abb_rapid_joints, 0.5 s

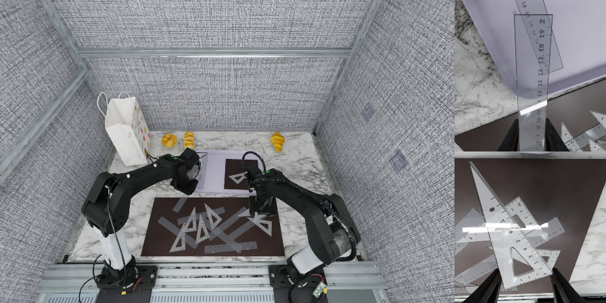R joints 28 88 56 -60 0 29, 213 -192 60, -5 -2 -100, -2 -100 3, 54. L joints -30 107 75 -49 -2 -4, 327 119 56, 14 -5 -99, -44 -90 -2, 27. Camera -126 -52 876, 64 0 -77, -1 -100 0
T_ROB_R: MoveAbsJ [27.8,88.3,56.0,-60.1,-0.3,28.5], vmax, fine, tool0;
T_ROB_R: g_MoveTo 54.4;
T_ROB_L: MoveAbsJ [-30.3,107.4,75.4,-49.2,-1.8,-4.2], vmax, fine, tool0;
T_ROB_L: g_MoveTo 26.9;

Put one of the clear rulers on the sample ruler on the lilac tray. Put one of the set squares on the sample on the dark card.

T_ROB_R: MoveAbsJ [24.9,112.4,86.3,-63.1,-4.4,91.9], vmax, fine, tool0;
T_ROB_R: g_MoveTo 42.5;
T_ROB_L: MoveAbsJ [-29.6,125.4,103.8,-60.2,-6.9,-25.2], vmax, fine, tool0;
T_ROB_L: g_MoveTo 15.9;
